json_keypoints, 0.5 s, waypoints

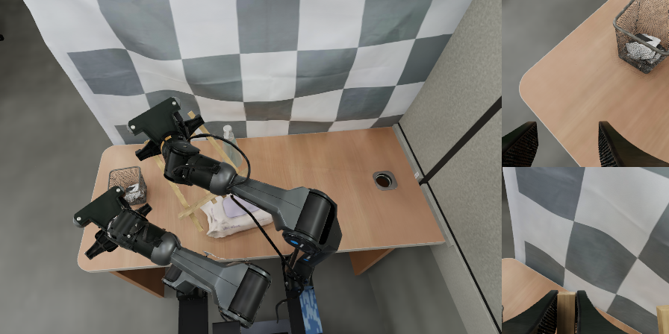R 296 164 336, 80 33 -49, 46 -87 16, 12. L 92 308 195, 31 48 -82, 72 -69 -13, 45. Camera -186 -31 913, 52 -1 -85, -6 -100 -3
{"right": {"points": [199.2, 124.5, 395.1, 288.3, 178.6, 333.5, 303.1, 150.3, 338.6]}, "left": {"points": [55.5, 250.6, 293.5, 115.5, 285.6, 190.5, 69.3, 329.9, 198.9]}}

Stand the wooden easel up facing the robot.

{"right": {"points": [235.6, 192.1, 353.1, 334.3, 243.4, 306.8, 342.3, 225.1, 308.0]}, "left": {"points": [55.5, 250.6, 293.5, 115.4, 285.9, 190.6, 69.5, 329.8, 198.9]}}
